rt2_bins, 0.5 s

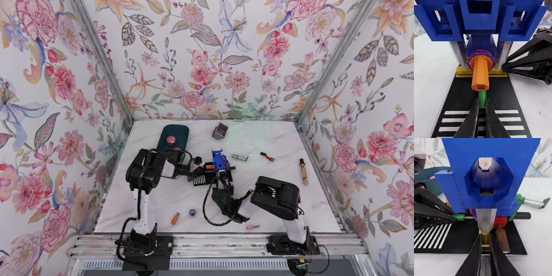R 293 -6 35, 94 12 -31, 12 -99 0, 13. L 340 76 24, 11 -92 -38, -99 -12 1, 12. Camera -124 71 882, 63 -1 -77, 0 -100 1

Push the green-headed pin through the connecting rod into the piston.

0 128 127 128 127 128 127 255 130 118 127 128 128 128 255
